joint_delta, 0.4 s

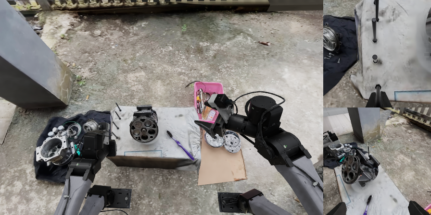R joints 23 69 75 -34 -33 -18, 292 -84 589, 46 79 -39, 87 -50 2, 79. L joints -3 49 35 -42 -1 -5, 235 308 358, 56 1 -83, 4 -100 2, 7. Camera 50 47 1106, 45 3 -89, 3 -100 -2

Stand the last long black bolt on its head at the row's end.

R497509491490497500501 L501507493497491498493
